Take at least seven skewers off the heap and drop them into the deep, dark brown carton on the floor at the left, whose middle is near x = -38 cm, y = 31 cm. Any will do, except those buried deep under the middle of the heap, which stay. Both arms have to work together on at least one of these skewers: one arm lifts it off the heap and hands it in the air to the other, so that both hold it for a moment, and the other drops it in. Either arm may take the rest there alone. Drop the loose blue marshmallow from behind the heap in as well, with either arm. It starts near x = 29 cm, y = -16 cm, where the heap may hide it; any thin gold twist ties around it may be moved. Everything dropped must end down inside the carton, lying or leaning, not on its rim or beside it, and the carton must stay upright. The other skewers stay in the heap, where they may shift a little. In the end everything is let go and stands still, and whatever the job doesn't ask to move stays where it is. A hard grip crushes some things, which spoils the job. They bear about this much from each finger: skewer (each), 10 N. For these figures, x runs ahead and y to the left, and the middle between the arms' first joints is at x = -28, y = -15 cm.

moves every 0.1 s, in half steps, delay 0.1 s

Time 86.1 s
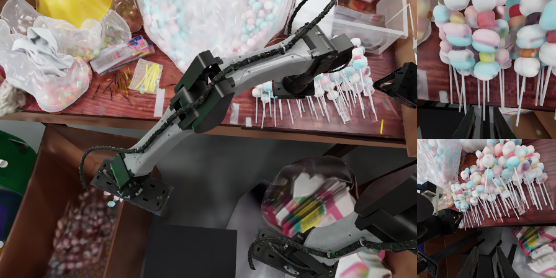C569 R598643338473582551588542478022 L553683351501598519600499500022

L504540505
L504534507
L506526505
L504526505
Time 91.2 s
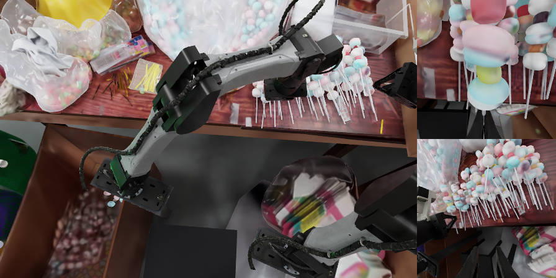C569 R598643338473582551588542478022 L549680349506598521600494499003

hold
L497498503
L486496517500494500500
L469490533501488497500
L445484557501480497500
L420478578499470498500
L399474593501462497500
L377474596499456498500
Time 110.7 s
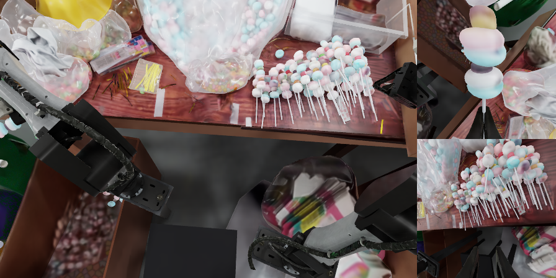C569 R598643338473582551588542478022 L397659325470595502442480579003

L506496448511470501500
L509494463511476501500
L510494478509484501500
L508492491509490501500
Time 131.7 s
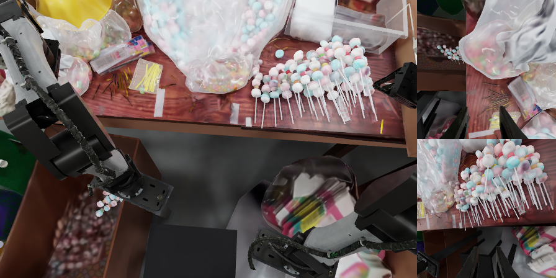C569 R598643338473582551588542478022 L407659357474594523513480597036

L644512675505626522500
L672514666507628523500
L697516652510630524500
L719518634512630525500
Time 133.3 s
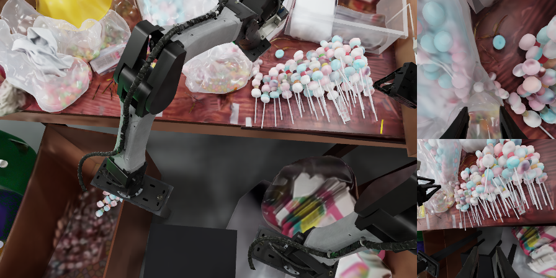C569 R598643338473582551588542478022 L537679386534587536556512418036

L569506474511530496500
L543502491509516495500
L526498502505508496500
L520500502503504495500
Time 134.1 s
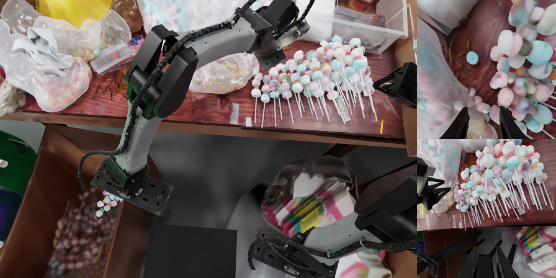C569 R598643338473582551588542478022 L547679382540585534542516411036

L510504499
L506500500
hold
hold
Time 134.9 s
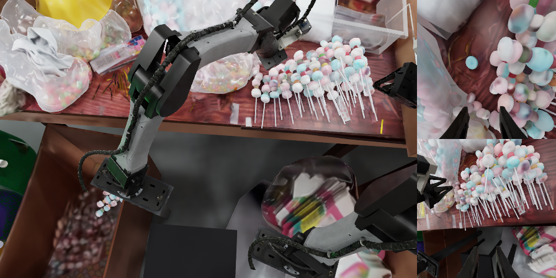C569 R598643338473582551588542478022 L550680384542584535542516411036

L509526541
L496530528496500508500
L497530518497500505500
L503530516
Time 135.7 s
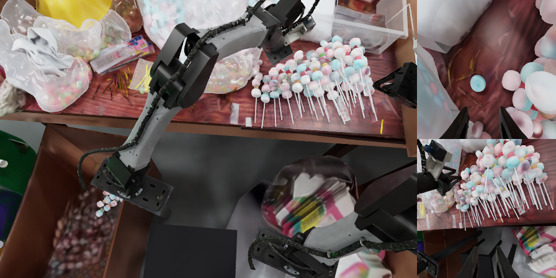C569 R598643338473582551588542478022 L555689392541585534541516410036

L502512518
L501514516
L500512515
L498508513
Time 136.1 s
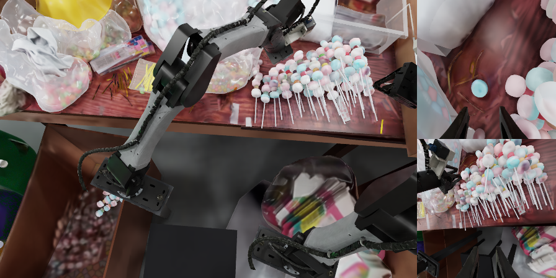C569 R598643338473582551588542478022 L556690394542584534541516410036

L497504509
L494502508
L494500508
L494500508
L494502506
L495502506
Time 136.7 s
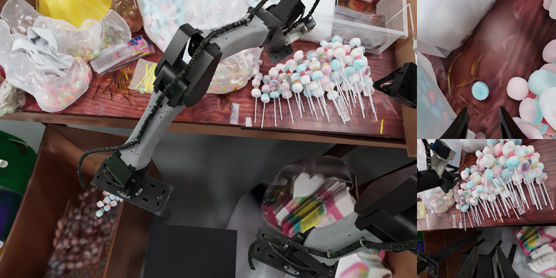C569 R598643338473582551588542478022 L556691395542584534541516410036

L497504503
hold
hold
hold
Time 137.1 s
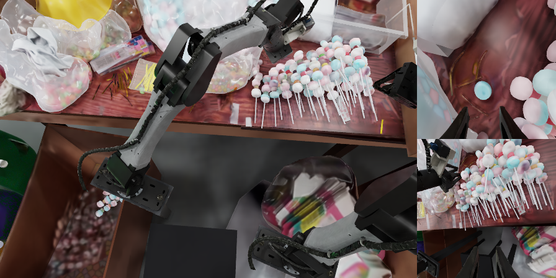C569 R598643338473582551588542478022 L556691395541584534541516410036

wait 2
L502512506501500504500
L506526513502500506500
L504528511500500506500
L501534508500498506500
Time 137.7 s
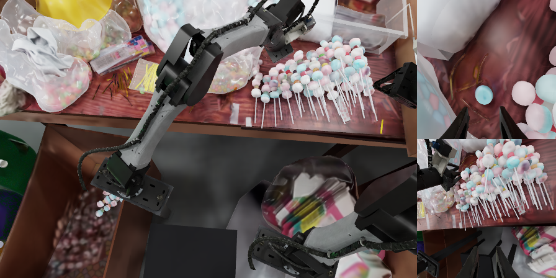C569 R598643338473582551588542478022 L557693397542584535541517410036

L497530505500498506500
L500524506
L502520508
L502516508
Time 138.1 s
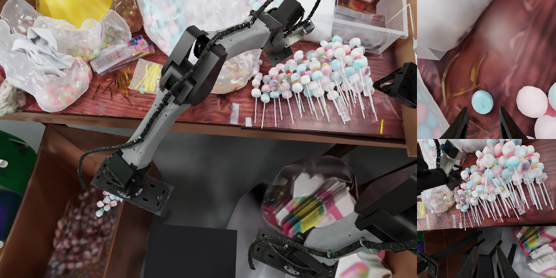C569 R598643338473582551588542478022 L558698397540585534541516410036

L502516508
L505514509
L502510508
L502508506
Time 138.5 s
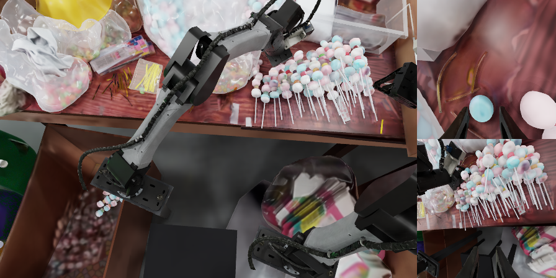C569 R598643338473582551588542478022 L558700398540585534541516410036

L499510504
L499510504
L499510503
L499508503
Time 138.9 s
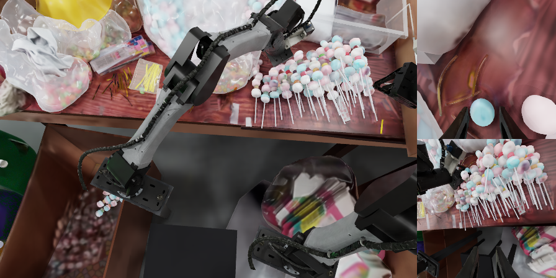C569 R598643338473582551588542478022 L559700399540585534541517410036

L496510501
L496510501
L496510499
L496510499
L497510499
L497510497
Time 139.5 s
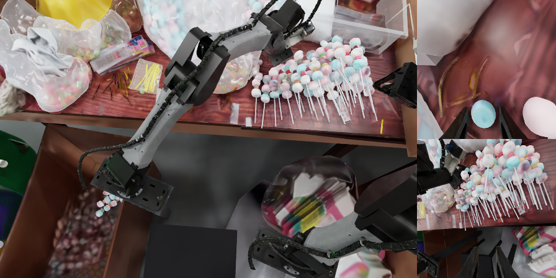C569 R598643338473582551588542478022 L559700399540585535541517410036

L497510497
L497508497
L497510497
L497508497
L497508497
L495508497
L495508497
L495508497
L495508497499500503484
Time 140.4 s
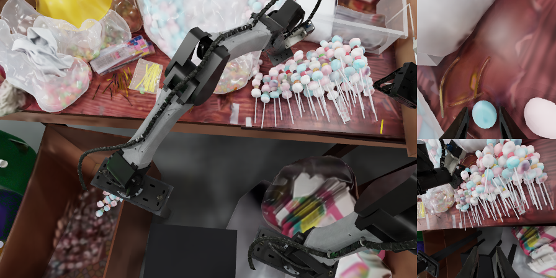C569 R598643338473582551588542478022 L559700399540584535541518411036

L495508497499500503484
L497506497499500503492
L497506497
L497504497
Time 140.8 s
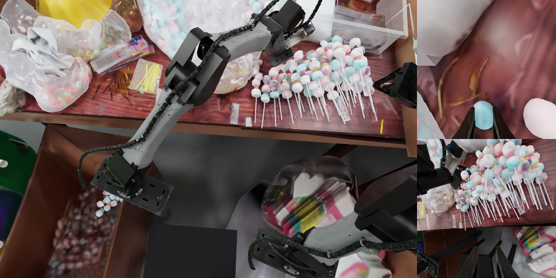C569 R598643338473582551588542478022 L559701399540585535541518411020

L497504497
L492492494
L488478489
L478448476
L467416462
L458392442497500499500
L460368433500502494500
L476368445505502488500
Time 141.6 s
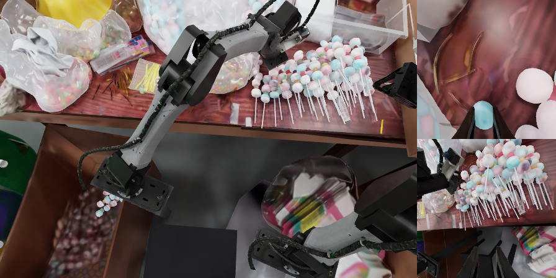C569 R598643338473582551588542478022 L552699393534588532541517410020

L496376459509500482500
L507398470509500481500
L507420475507500483500
L509426482507500483500
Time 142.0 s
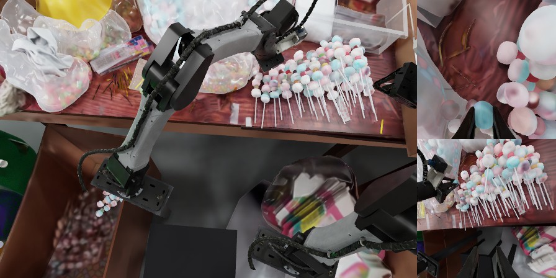C569 R598643338473582551588542478022 L547691386534589531540516410020

L513418489509500481500
L516410491510500478500
L518406490512500477500
L518408490512500477500
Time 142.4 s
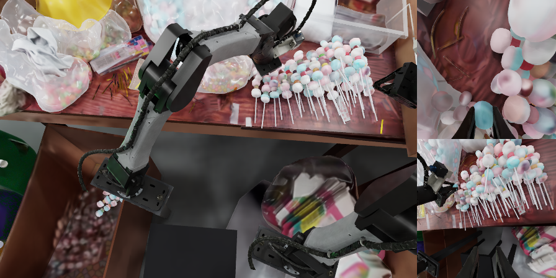C569 R598643338473582551588542478022 L545691383533590530540515410020

L519414494512498479500
L521418500510498480500
L522422503510498480500
L523422505510500480500
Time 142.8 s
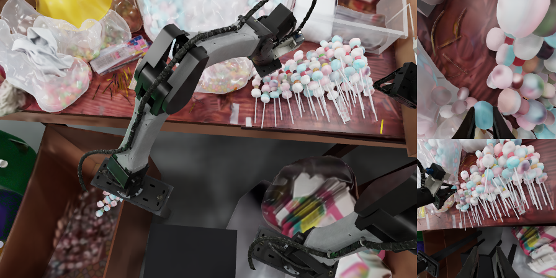C569 R598643338473582551588542478022 L545690381534589530540515410020

L521422506510500480500
L521422506510500480500
L520428504511500482500
L516444503508500487500
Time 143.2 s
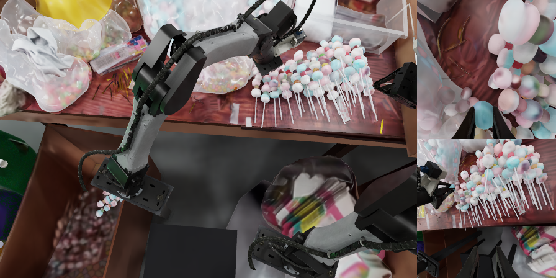C569 R598643338473582551588542478022 L546686382536587532541516410020

L511470501504500492500
L506496498
L502506499
L502506499
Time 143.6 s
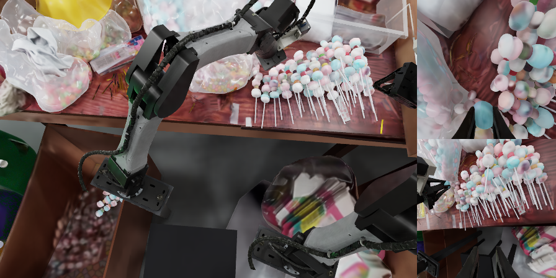C569 R598643338473582551588542478022 L547680382541584535542517411020

L502506499
L500506500
L500506500
L500506500
L500504500
L500506500
L500506500
L500506500
L500506500
L500506500
L497508499
L497508499
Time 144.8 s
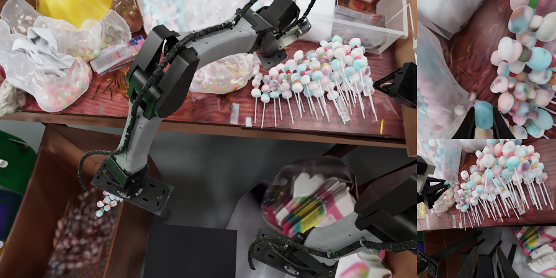C569 R598643338473582551588542478022 L548679382541584535542517411020

L497506499
L497504499
hold
hold
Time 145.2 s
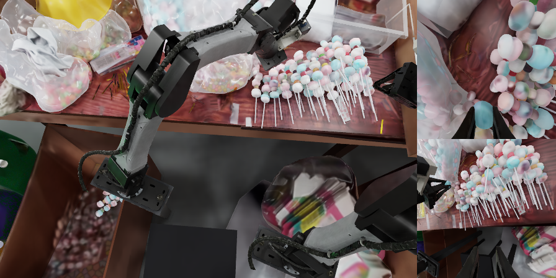C569 R598643338473582551588542478022 L548680382541584535542517411020

L492500502500498500500
L475496514497492499500
L447490531495480497500
L415484548490466495500
L372474566487448493500
L336462573487434492500
L312448568488424487500
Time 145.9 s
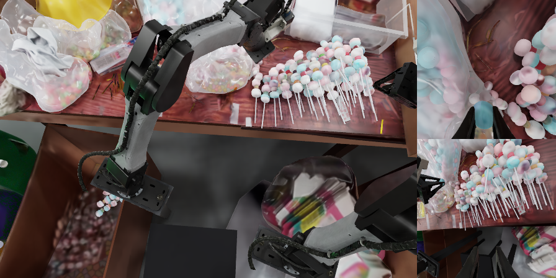C569 R598643338473582551588542478022 L536681390535586536557511418020

L292436560489414485500
L269436546488404483500
L250442527486396483500
L236448502486388481500
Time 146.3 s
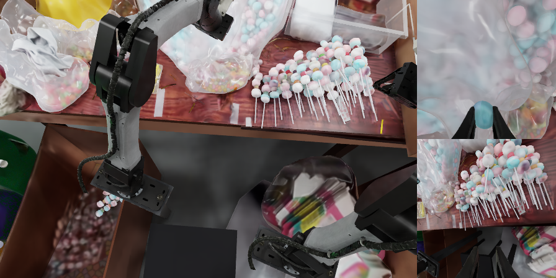C569 R598643338473582551588542478022 L503674402523587543587502451020

L232452474486382481500
L233454444487378479500
L240456415489374478500
L252462386491370478500
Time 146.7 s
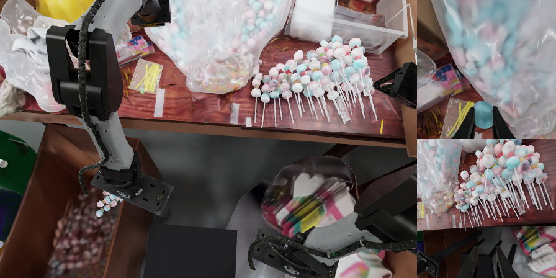C569 R598643338473582551588542478022 L461667401504589546599490510020

L271466359493368479500
L295472336495368478500
L322476321496368480500
L350482311498370480500
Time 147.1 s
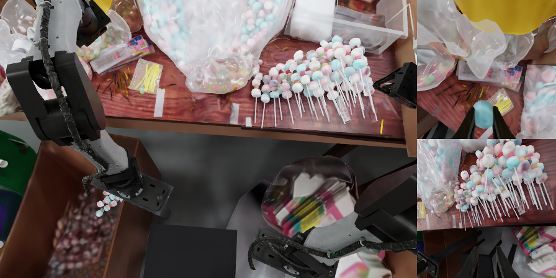C569 R598643338473582551588542478022 L423661382485591539568481571020

L380486305498374482500
L408492303498378482500
L435494307499382484500
L458498316500388485500
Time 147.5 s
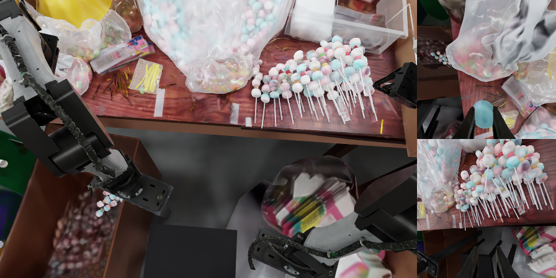C569 R598643338473582551588542478022 L401658355472592526508475597020

L479504328500396487500
L497506346501406489500
L507506363499416492500
L516506384498426492500
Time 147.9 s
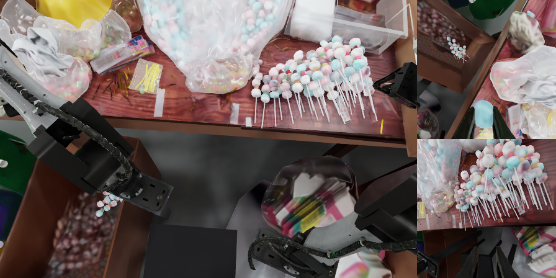C569 R598643338473582551588542478022 L395657331468594513457473586020

L519508402498438492500
L521510422496452493500
L519508441494466495500
L517506461495480497500
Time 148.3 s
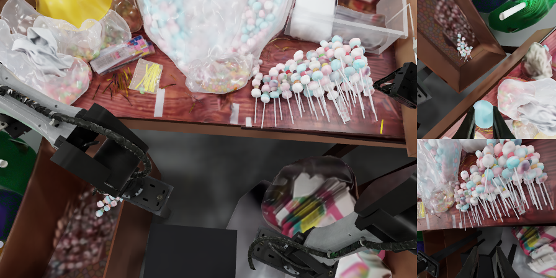C569 R598643338473582551588542478022 L396657319468595505433474569020

L514506470493488498500
L513506475493492498500
L514506477494494500500
L514506477494494500500
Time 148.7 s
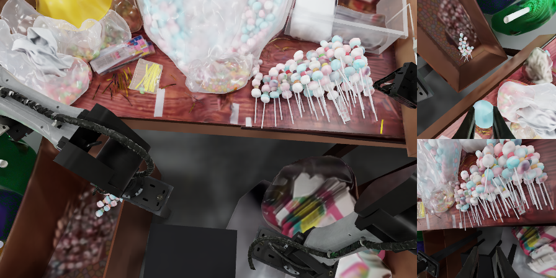C569 R598643338473582551588542478022 L396657318469595504429474566020

L514506477494494500500
L509504481494496500500
L504502486
L502502493
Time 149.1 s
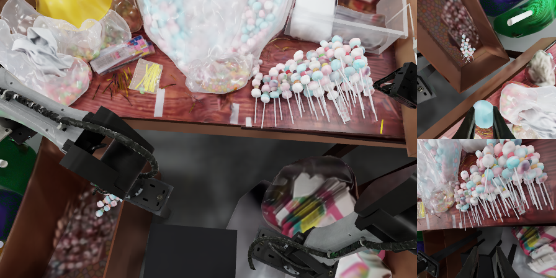C569 R598643338473582551588542478022 L397658316469595502428475565020

L501502497
hold
hold
hold
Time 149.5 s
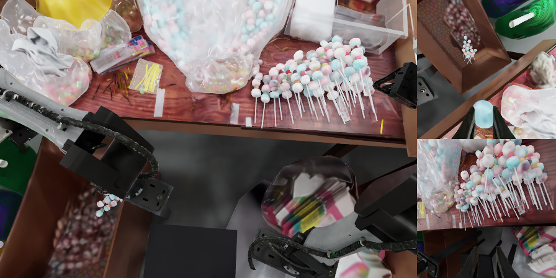C569 R598643338473582551588542478022 L398658315469595500428476565020

hold
L501500502500500500516
L500500500500500500516
L500500500500500500508
hold
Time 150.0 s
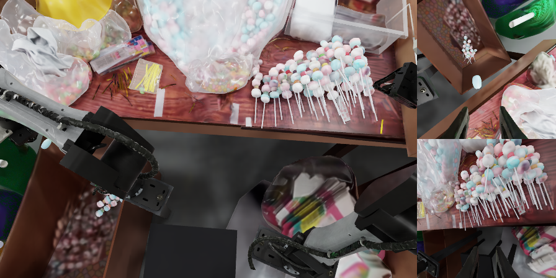C569 R598643338473582551588542478022 L398658315469595500428476565036

hold
hold
hold
hold
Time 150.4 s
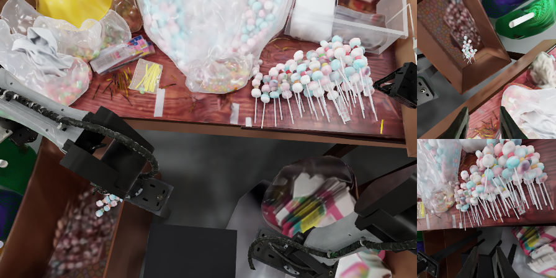C569 R598643338473582551588542478022 L398658315469595500428476565036

hold
hold
hold
hold
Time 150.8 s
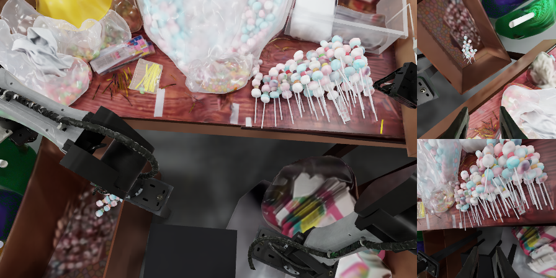C569 R598643338473582551588542478022 L398658315469595500428476565036

hold
hold
hold
hold
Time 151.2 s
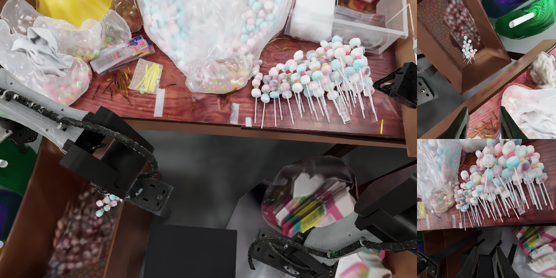C569 R598643338473582551588542478022 L398658315469595500428476565036

done
